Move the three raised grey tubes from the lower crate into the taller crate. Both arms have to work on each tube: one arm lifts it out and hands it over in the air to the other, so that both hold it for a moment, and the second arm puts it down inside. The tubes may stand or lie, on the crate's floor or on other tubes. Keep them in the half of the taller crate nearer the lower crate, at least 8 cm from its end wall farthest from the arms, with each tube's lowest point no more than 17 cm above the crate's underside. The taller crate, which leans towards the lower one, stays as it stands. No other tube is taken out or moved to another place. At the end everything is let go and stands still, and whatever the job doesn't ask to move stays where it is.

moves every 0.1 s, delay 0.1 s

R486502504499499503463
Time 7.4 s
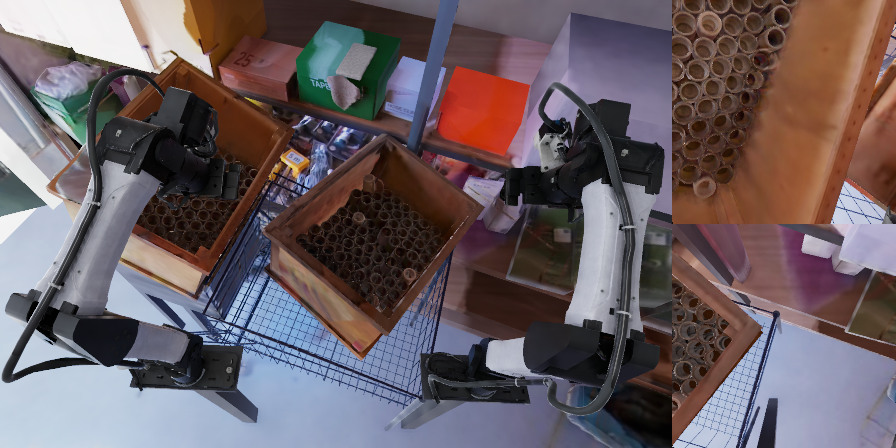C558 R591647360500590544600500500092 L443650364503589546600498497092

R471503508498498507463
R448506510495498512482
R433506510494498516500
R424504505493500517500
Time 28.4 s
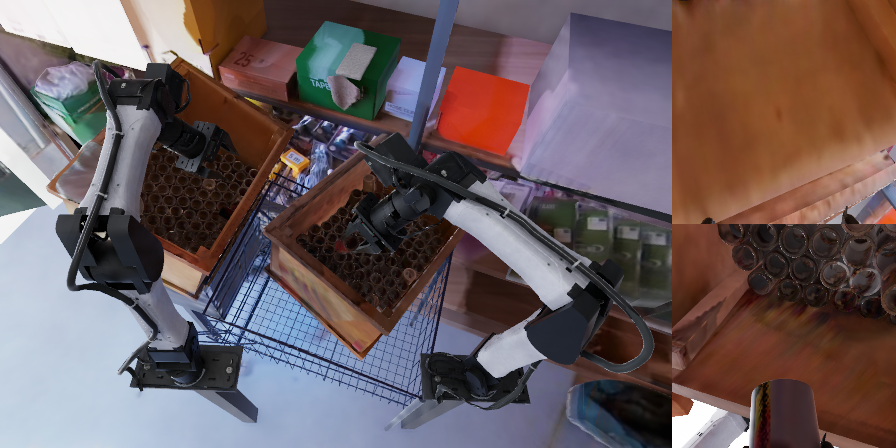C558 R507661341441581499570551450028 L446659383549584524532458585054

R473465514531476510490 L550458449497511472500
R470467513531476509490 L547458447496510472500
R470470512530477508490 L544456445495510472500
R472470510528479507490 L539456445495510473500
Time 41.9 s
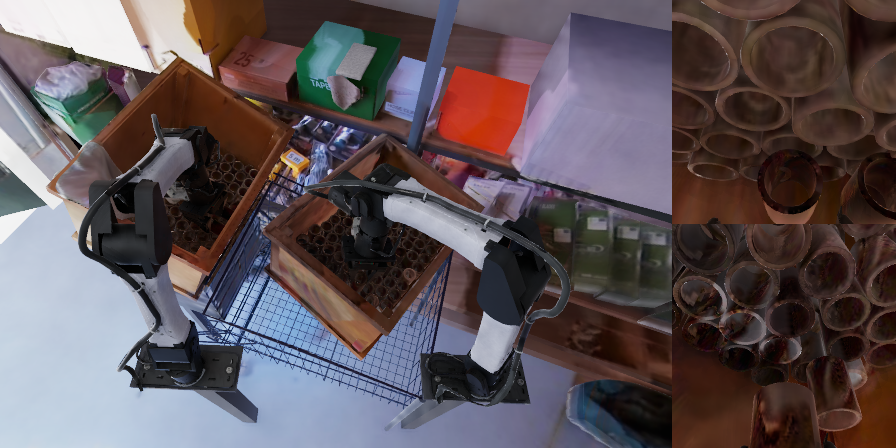C558 R513688334485594471598518509030 L425702377501600494532505594052

R498435512514502519490 L525401510527507473500
R497438508514502520490 L529403501527510472500
R496441507514502520490 L532405494526512471500
R486452510514502520490 L543412485522512470500
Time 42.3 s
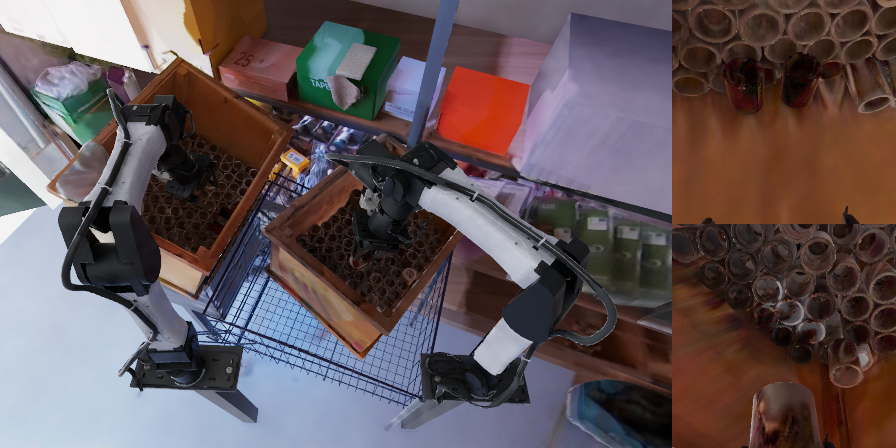C558 R514668338467594487593534510030 L429678379523596513533479592055

R475461515515502520490 L553419479519512468500
R466469517513503519490 L564430470512513467500
R462474517512503518490 L570436463506513466500
R460475513511503518490 L571439456501513465500
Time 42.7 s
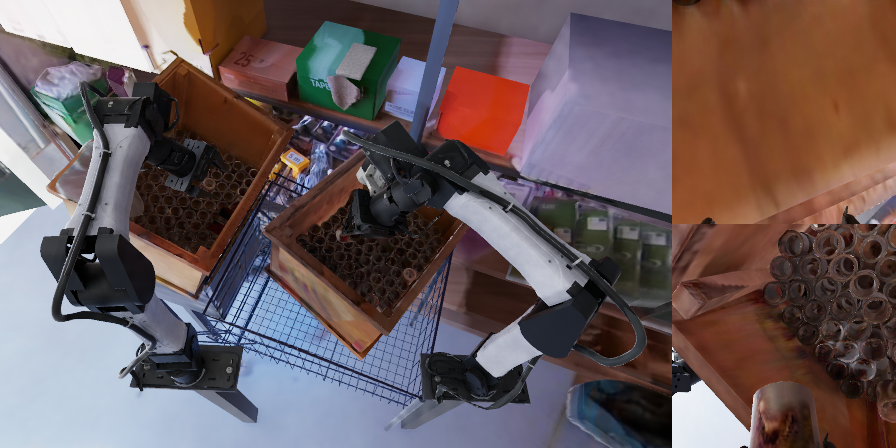C558 R505655344446584506584552517030 L443662374549585521533460586055

R462476510510503518490 L567440450497511464500
R468478506507503516490 L557443448494511466500
R472480504505503515490 L550447446492511468500
R478484503504503512490 L539455453492509473500
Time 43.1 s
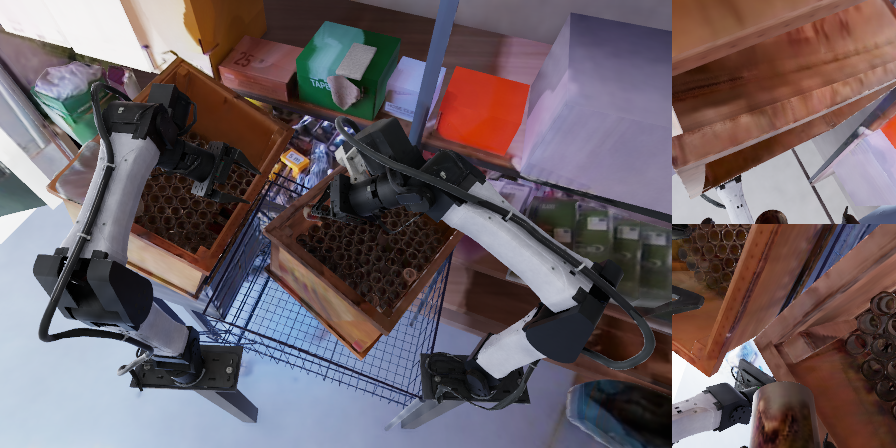C558 R492644347428567518570567525030 L463650362573568511530454584055

R483487501502503509490 L531459458492508477500
R491494500500502505490 L519467469495506483500
R496499500 L511473479498504488500
R499502501 L506479484500503491500
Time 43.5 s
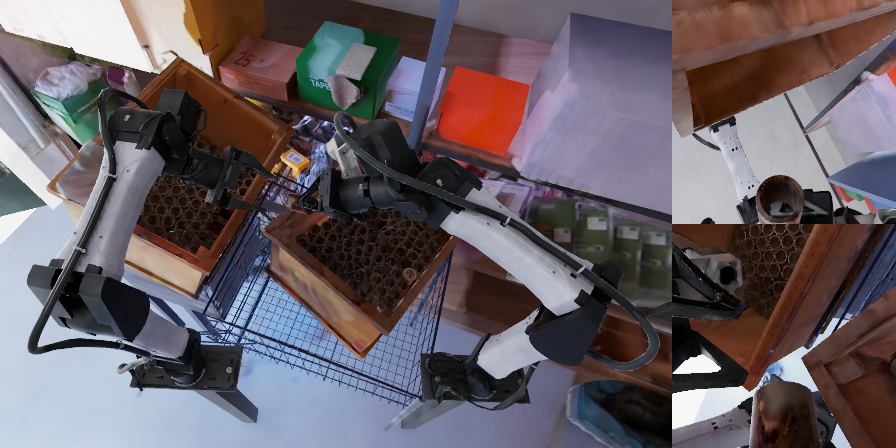C558 R487639348422559521563574526030 L471644354583555502527456586055

R499501501 L505481486501502492500
R498501501 L504482486501502493500
L504482485501502494500
L503484488502502495500
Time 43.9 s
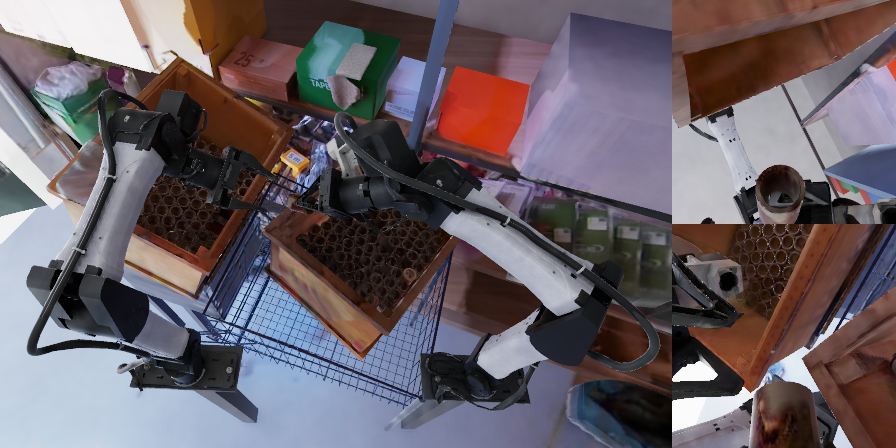C558 R487639348422559522562574525030 L472643352585553500526457586055

R499502500 L502488493502501496500
R499502500 L501493498
R499502500 L501496500
L500498501
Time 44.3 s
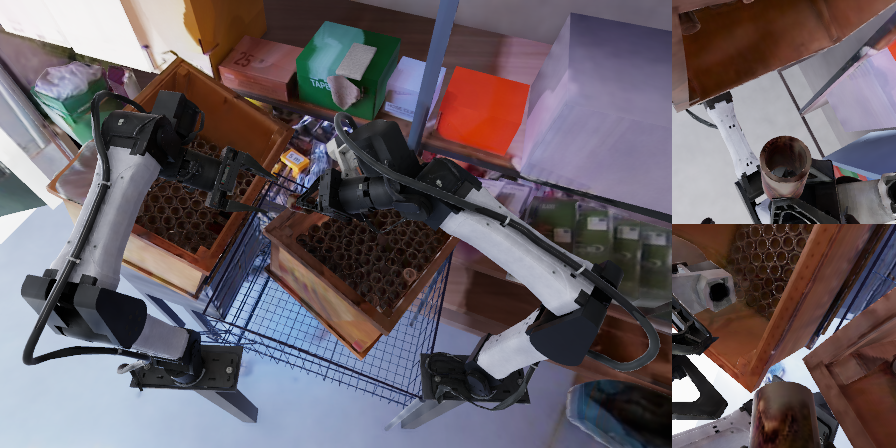C558 R487639348422559522562574525030 L473640350587549500526455586055

hold
hold
hold
hold
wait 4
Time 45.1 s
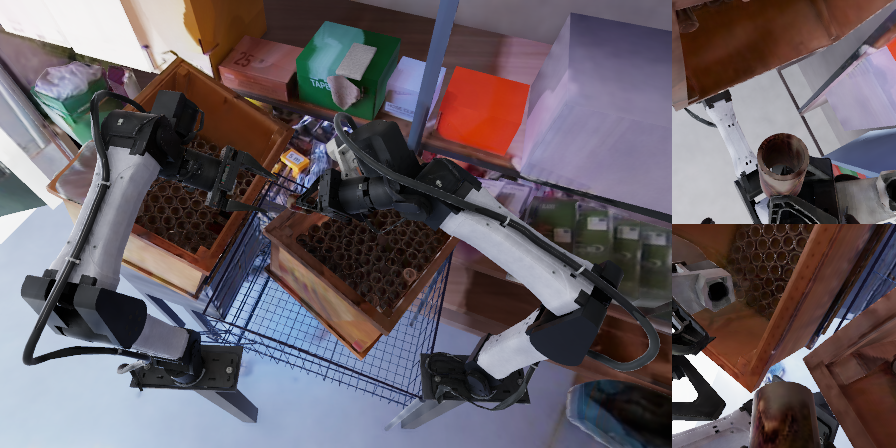C558 R487639348422559522562574525030 L473639350587549500525455586055

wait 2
L510505500501501501500
L520510499502503501500
L525515497
L523523496495501503500
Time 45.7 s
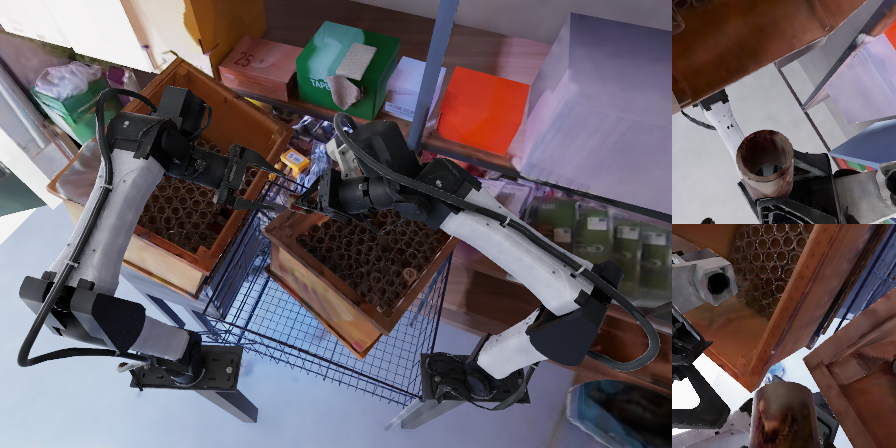C558 R487639348422559522562574525030 L478638350588547500528448581055

L519524498493499504500
L515524500493498504500
L510521500494497504500
L506518500495497504500
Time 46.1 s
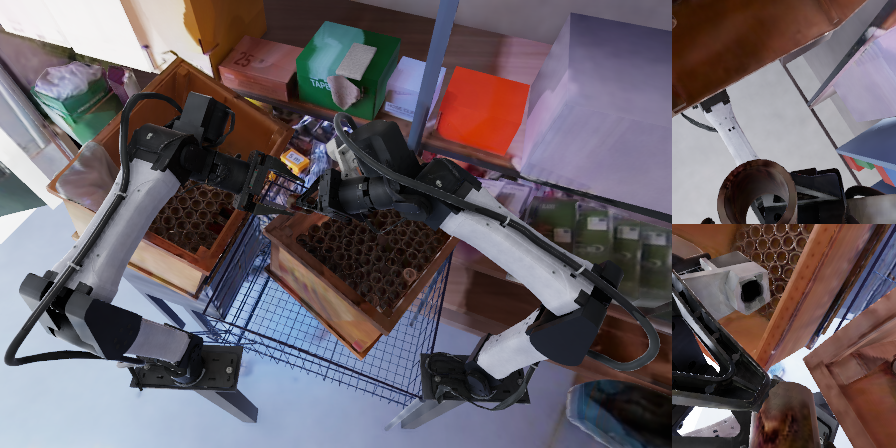C558 R487639348422559522562574525030 L485641350588547498530448580055

L502516500495497504500
L500514501496498503500
L499514501497498503500
L499514501498499503500
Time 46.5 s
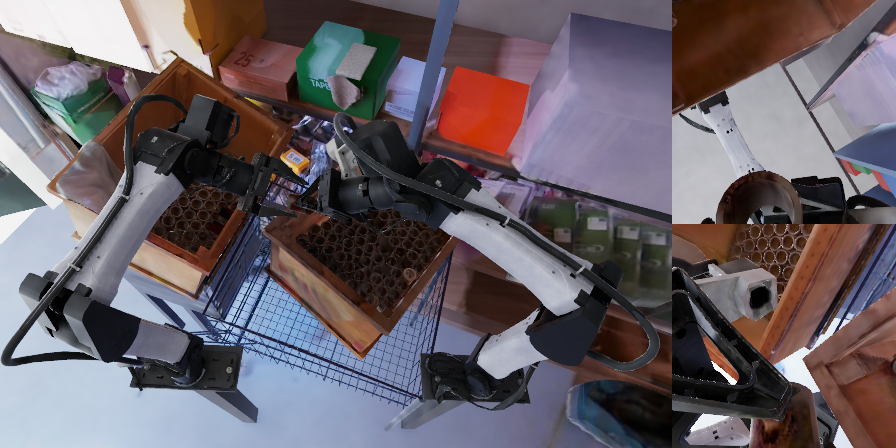C558 R487639348422559522562574525030 L486642349588548498529450582055

L499514501498499503500
L499513501498499503500
L500510501
L500506501
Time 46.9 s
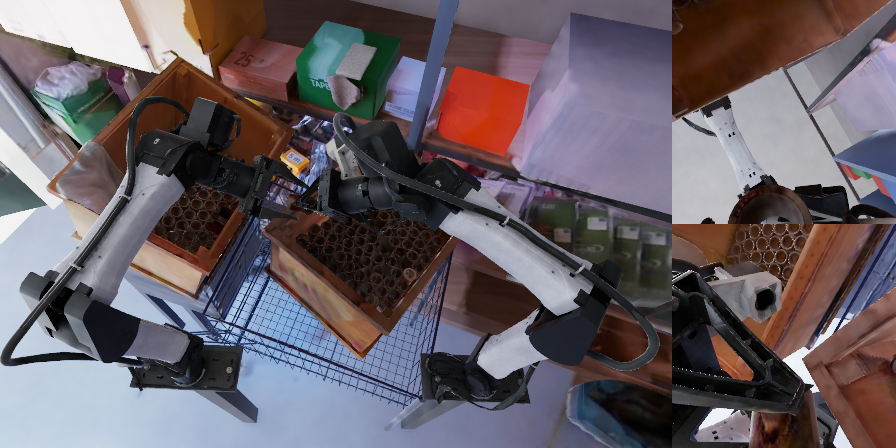C558 R486640348422559522563574525030 L486644350587549498529452583055

L500504500
hold
hold
hold
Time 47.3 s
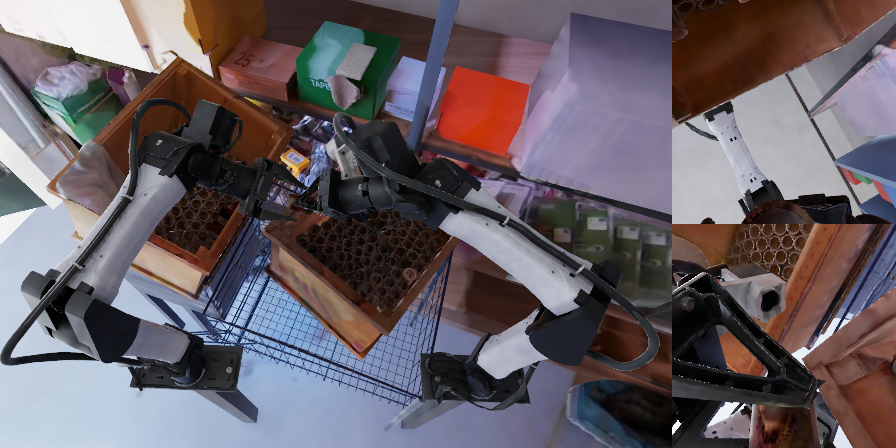C558 R486640348422559522563574525030 L486645350586550498529453583055

L500499500500500499460
L501499500500500499460
L500499499500500500466
L500499499500500500471
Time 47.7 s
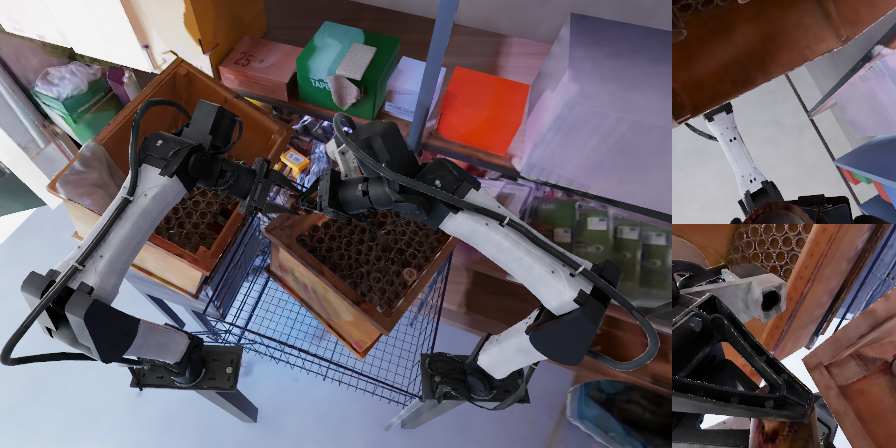C558 R487640348422559522563574525030 L486646350586550498529453583030

L500499499500500500471
L500499499500500500471
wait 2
R501500500500500500533
R501500500500500500533
R502499499500500500527
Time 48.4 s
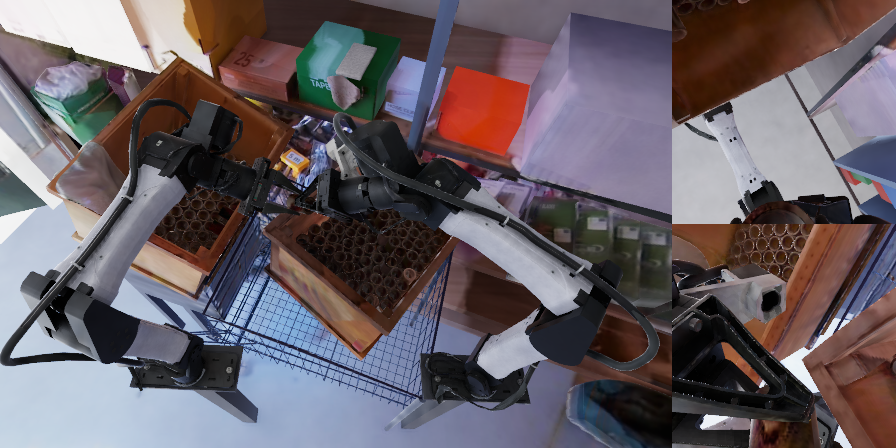C558 R486640348422559522563574525035 L486646350586550498529453583030

R503497499
R512492497
R520486494
R535476491 L487497506501499501490
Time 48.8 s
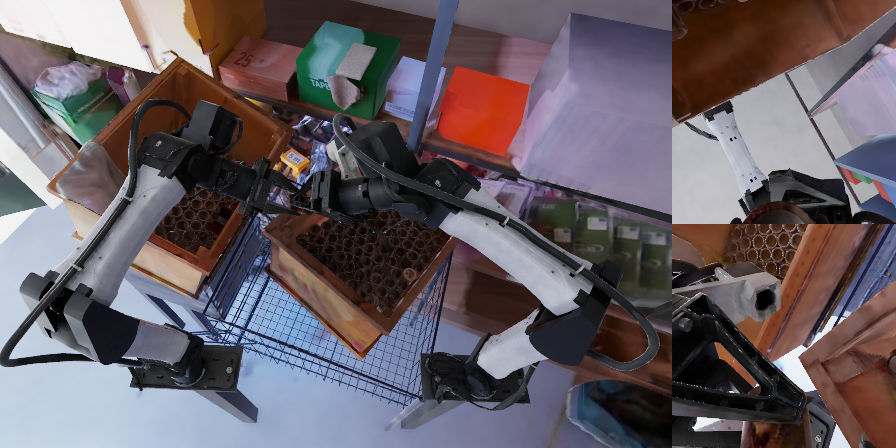C558 R487640348423560521563573524062 L486645349586550498529453583030

R547464488504500503500 L474494510503498503490
R551460486505499505530 L457498524510494508490
R549463487506499505530 L448501537518492512490
R538471487506497505514 L440514541520491519490
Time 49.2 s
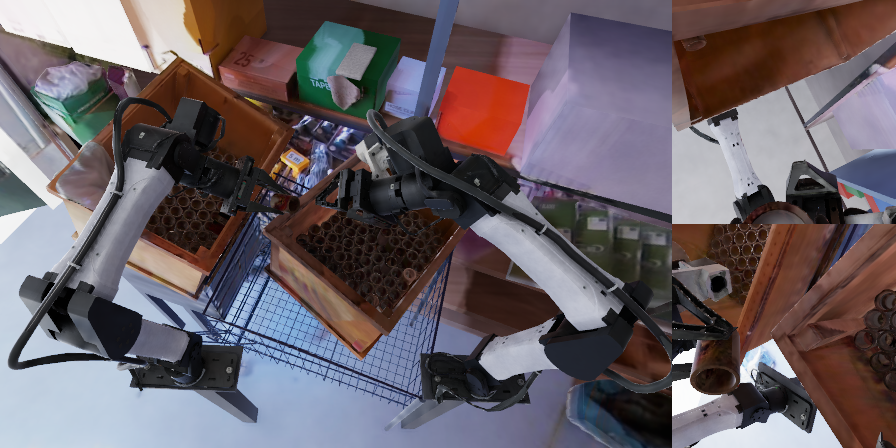C558 R499638345425563521567572520078 L478646350584554500527458586030

R530476487505496505500 L436522541520491524490
R518482489504496504500 L431525535517492528490
R510487491503496503500 L427524529514493530490
R505490494502497502500 L426527523509494531490
